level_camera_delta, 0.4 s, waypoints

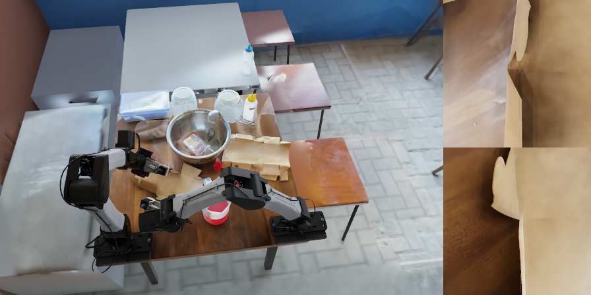R -167 1073 479, -9 74 66, 30 -61 73, 2. L -258 1076 650, 45 82 37, -33 53 -78, 4. Camera 1111, 0 83 56, 100 0 0

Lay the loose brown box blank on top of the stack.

R494487487496500501498 L495485491498498502496
